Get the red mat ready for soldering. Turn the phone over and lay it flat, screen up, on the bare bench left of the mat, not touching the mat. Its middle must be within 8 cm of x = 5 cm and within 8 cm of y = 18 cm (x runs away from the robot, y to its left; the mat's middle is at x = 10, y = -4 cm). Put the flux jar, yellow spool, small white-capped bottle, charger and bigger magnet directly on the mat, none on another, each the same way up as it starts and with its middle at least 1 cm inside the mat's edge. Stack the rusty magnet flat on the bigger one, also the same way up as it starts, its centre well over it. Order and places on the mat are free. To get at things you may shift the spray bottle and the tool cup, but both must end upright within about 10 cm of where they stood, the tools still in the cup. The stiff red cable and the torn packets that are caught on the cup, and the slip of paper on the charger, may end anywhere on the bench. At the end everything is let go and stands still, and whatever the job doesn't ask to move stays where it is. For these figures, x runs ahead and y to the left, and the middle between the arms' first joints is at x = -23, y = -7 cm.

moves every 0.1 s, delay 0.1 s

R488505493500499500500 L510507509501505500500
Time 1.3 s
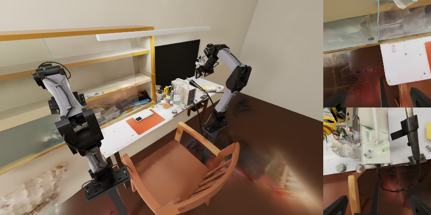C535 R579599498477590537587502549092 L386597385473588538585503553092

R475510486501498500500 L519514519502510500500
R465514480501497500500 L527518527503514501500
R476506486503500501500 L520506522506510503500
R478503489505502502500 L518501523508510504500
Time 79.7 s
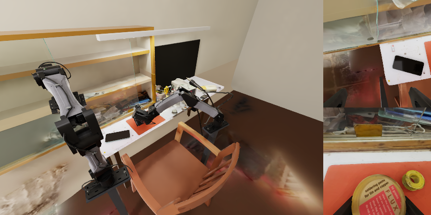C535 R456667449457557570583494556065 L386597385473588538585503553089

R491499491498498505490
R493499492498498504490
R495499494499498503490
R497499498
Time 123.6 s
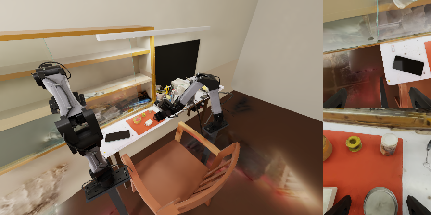C535 R492666456444565551568500574083 L386597385473588538585503553089

R505504501
R506504501
R505504501
R505504501
R505487501500500502500
R505470501500500506500
R505465501500500507500
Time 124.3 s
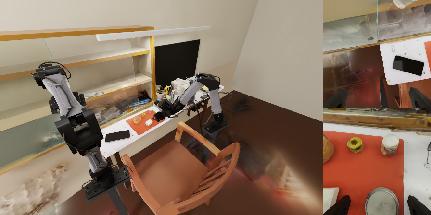C535 R492665456443565551568501574085 L386597385473588538585503553089

R504464500500500507500
R506477499500500504500
R509489498
R524494503501501499500
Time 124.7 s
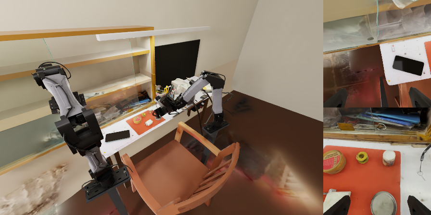C535 R491655456438560551567507574085 L386597385473588538585503553089

R537493508501502499500
R546490513501503500500
R534487513501503502500
R533489515501504502488
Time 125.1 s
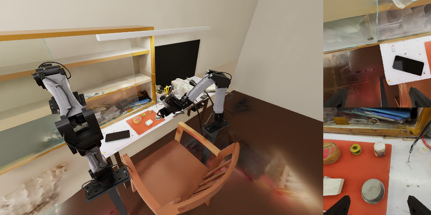C535 R501654456439560551568506573085 L386597385473588538585503553089

R536492517501505501488
R543494519502505501493
R533493516502504501500
R533494515502504501500
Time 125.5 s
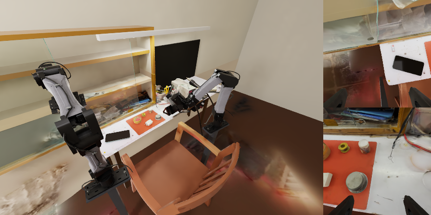C535 R513653460441560554571507570074 L386597385473588538585503553089

R536495516502504501500
R544497518502505500500
R534496515502503500500
R533499514502503499500
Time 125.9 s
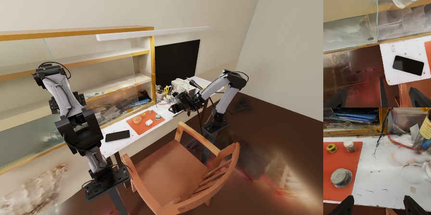C535 R523651465442557558575508566074 L386597385473588538585503553089

R537503515502503498500
R545506516501504497500
R535505511501502497500
R531508512500501497500
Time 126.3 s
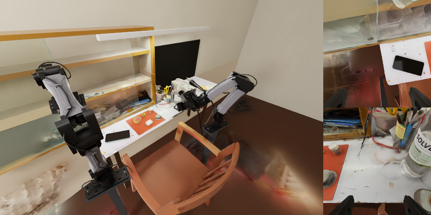C535 R535650471446554564579508561074 L386597385473588538585503553089

R532513515500501497500
R537516519500502497500
R528511513
R516509510500498500500
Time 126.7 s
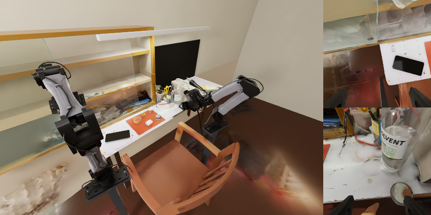C535 R547653477452555568584506554074 L386597385473588538585503553089

R509510510500498500500
R507511511
R504509510501498501500
R501505508501497503500
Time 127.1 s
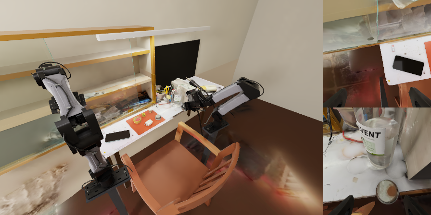C535 R552657481455557569586504552074 L386597385473588538585503553089

R499503506502497503500
R499501506502497503500
R499502506502497503500
R500502506501498503500
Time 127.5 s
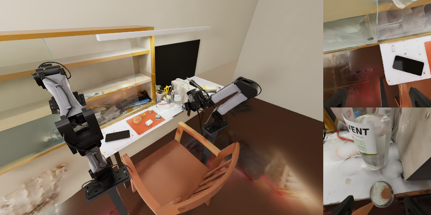C535 R554659484456556570586504551074 L386597385473588538585503553089

R500502505501498502500
R498500503501497502500
R497499501501497502500
R497500500501497502500
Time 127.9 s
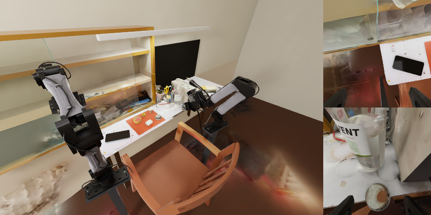C535 R555659486457556571587505549074 L386597385473588538585503553089

R498500499501497502500
R498501499501497502500
R498500499501497501500
R498499499500497501500
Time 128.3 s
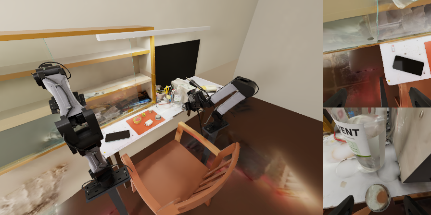C535 R554660486456555571586505550074 L386597385473588538585503553089

R498499499
hold
hold
hold
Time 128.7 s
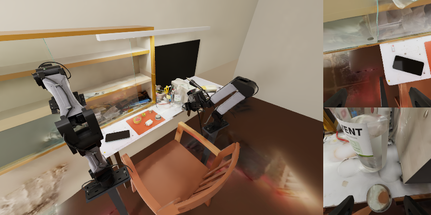C535 R554660486454555570585506552074 L386597385473588538585503553089

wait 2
R499506502498501497500
R498513504497501495500
R497517505496501494500
R495512507496501495500
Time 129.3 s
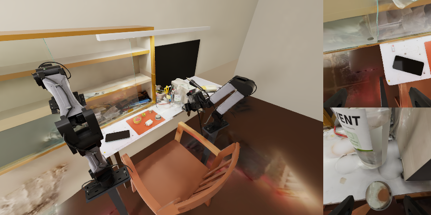C535 R555664485456559568585504552074 L386597385473588538585503553089

R492502509499502497500
R490496510
R492498509500501499500
R494501509499502498500
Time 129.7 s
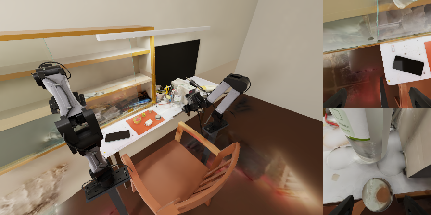C535 R554667485459564565586502552074 L386597385473588538585503553089

R494502509499502497500
R493502509499502497500
R495500507
R496498506
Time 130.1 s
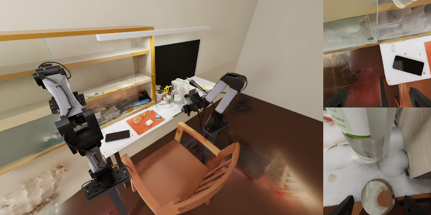C535 R553669486461566564586501552074 L386597385473588538585503553089

R497497506
R497498506
R497498506
R497497506
R499498505
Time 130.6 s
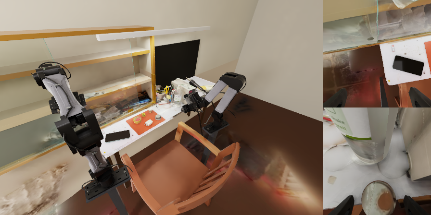C535 R553669487461566564586501552074 L386597385473588538585503553089

R501500503
R503502500
R502502499
R501502499
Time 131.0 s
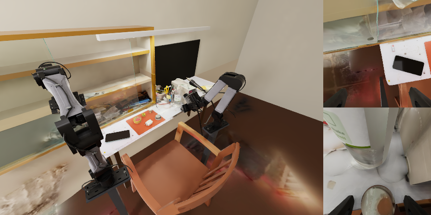C535 R552668488462565565586500551074 L386597385473588538585503553089

R501501500
hold
hold
R500501499499500500464
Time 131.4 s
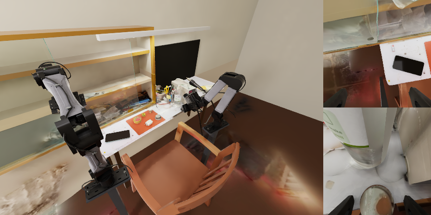C535 R553669488463566565586499550074 L386597385473588538585503553089

R500500499499500501464
R500500499500500501482
R499500499500499501490
R499500499500499501490
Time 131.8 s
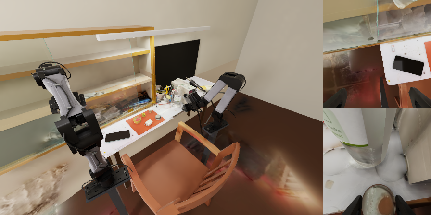C535 R553669488463566565587499550050 L386597385473588538585503553089

R500500499500500501490
R499484499504499506490
R499467499508499512490
R499463500509499513490
R498469499508499512490
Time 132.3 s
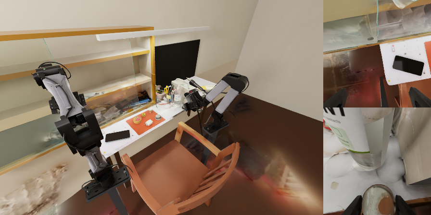C535 R552663488459561568586502550050 L386597385473588538585503553089

R500486498504499506490
R502495497502499504490
R489494489500499501490
R476492481499499500490
